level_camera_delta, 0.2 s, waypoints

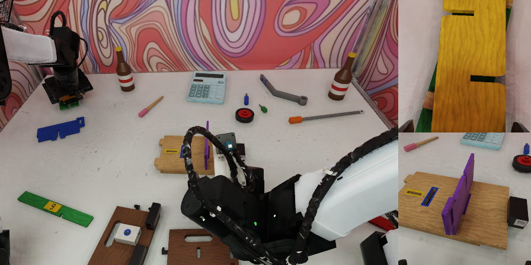R 30 419 329, -16 38 91, 98 -1 17, 87. L -420 463 687, -38 80 46, 78 1 63, 76. Camera 495, -2 68 74, 100 3 0

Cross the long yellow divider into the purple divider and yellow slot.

R500500500500500500501 L501506504500502498501
